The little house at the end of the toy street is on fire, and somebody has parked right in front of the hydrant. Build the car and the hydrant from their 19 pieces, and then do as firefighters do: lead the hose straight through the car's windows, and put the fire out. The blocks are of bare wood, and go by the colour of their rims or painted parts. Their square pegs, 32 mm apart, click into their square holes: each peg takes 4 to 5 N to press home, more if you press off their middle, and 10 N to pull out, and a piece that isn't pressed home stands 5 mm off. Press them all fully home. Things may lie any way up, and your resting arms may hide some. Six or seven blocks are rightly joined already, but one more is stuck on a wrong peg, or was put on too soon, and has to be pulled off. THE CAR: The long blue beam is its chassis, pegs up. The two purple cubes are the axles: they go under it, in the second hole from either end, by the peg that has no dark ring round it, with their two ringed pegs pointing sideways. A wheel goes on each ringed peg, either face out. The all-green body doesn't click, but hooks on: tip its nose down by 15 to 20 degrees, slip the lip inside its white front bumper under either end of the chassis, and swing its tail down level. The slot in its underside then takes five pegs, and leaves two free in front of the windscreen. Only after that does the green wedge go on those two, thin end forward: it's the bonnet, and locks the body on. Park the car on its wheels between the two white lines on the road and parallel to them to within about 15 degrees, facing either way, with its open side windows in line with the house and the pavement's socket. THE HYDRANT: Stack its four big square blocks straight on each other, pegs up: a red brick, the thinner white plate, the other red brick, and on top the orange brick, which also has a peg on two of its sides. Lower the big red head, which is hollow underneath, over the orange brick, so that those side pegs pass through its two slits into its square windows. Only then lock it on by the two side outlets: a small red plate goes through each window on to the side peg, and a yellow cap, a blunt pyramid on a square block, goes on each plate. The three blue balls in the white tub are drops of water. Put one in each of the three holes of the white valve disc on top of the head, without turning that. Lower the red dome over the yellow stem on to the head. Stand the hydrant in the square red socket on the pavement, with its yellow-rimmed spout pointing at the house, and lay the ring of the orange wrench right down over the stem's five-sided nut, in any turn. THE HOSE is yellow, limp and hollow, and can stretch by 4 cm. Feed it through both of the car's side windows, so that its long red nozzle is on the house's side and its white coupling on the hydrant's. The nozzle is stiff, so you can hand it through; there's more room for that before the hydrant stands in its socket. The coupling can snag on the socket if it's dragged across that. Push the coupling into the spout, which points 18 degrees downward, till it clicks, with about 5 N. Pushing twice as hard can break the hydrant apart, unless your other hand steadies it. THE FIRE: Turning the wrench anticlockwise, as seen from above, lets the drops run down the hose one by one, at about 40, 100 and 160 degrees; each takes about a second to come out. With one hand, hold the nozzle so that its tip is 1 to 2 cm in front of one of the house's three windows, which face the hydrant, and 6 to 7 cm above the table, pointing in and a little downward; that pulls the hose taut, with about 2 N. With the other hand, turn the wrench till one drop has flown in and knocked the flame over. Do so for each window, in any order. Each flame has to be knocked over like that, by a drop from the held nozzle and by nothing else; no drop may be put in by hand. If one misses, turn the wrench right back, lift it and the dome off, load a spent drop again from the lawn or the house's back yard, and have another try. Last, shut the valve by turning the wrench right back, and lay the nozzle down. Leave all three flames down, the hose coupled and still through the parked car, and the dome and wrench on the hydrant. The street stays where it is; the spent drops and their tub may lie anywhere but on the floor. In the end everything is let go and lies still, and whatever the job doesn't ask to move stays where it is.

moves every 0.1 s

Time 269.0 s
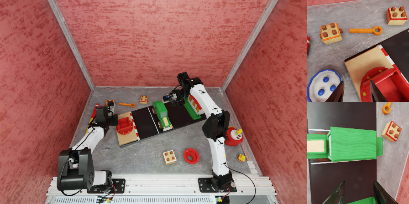C551 R530684398454587515468468589044 L437695378506568573600501491040

R499509493494499501500 L458504502496492498500
R499509493494499501500 L452502503498496500500
R499509493494499501500 L467500505
R499509493494499501500 L471498506500503501500
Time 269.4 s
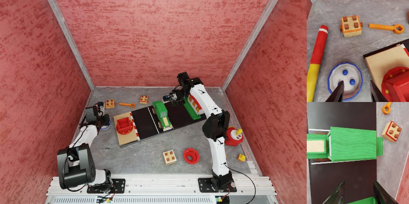C551 R530684398454587515468468589044 L422697377500571570600498503040

R499509493494499501500 L469497507501504502500
R499509494494499501500 L461497507501504502500
R499508496495499501500 L468498506501504502500
R500504498 L470499506501505502500
